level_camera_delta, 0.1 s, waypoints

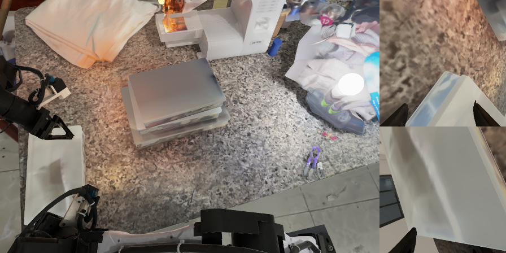R -248 667 75, -56 73 40, 71 67 -22, 59. L -279 664 308, 57 82 -3, 70 -51 -49, 75. Camera 703, 8 89 45, 100 -9 0

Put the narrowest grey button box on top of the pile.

R492489519503502502501 L502495489499499500501
